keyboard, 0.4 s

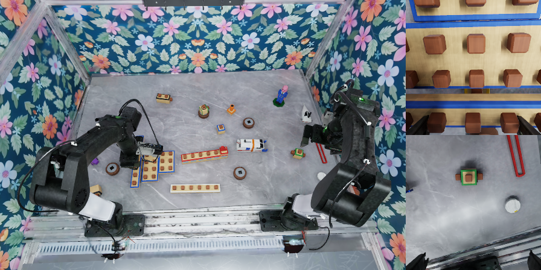R 401 695 368, 2 100 6, 95 0 -31, 96. L -254 811 379, 0 100 1, 2 1 -100, 77. Camera 877, 1 86 51, 100 -1 0

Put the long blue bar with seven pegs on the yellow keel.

L> f1 x41
